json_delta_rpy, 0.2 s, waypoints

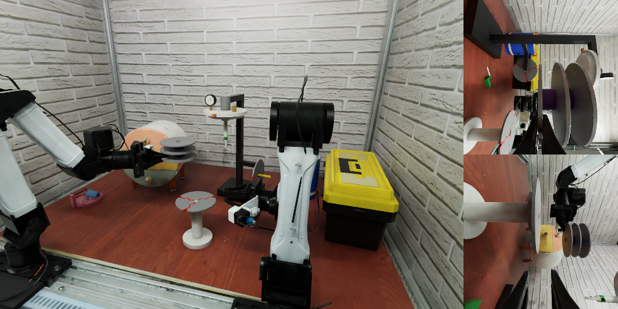R 254 -132 127, 10 99 -5, -1 5 100, 24. L 307 92 201, 44 -90 -1, 2 0 100, 4. Camera -350 -300 462, 92 24 -32, 25 -97 0

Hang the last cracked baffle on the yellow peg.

{"right": {"position": {"x": -7.5, "y": 12.2, "z": -1.0}, "rotation": {"roll": -0.2, "pitch": -0.8, "yaw": -0.9}}, "left": {"position": {"x": 0.0, "y": 0.0, "z": 0.1}, "rotation": {"roll": 0.0, "pitch": 0.1, "yaw": 0.0}, "grip": 0.00}}
